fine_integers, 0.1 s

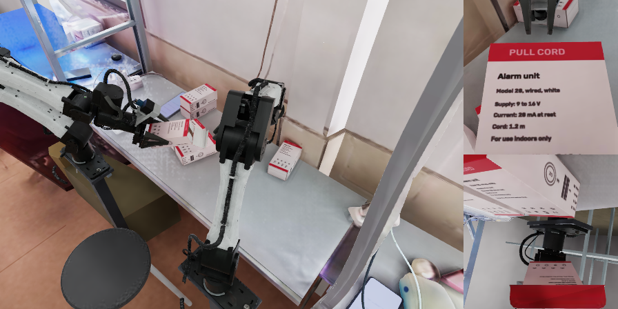R 290 -39 133, -44 72 -54, -77 -61 -19, 19. L 188 77 142, 63 -67 -40, -77 -61 -19, 65. Camera -179 -510 750, 51 45 -73, 66 -75 0
28977,-3884,13345,-21722,9089,10452,1850,18764,7685,14189,20793,-11671,14921,6525

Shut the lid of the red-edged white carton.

29508,-5037,11110,-21690,9240,10495,1850,18771,7719,14232,20839,-11661,14889,6238
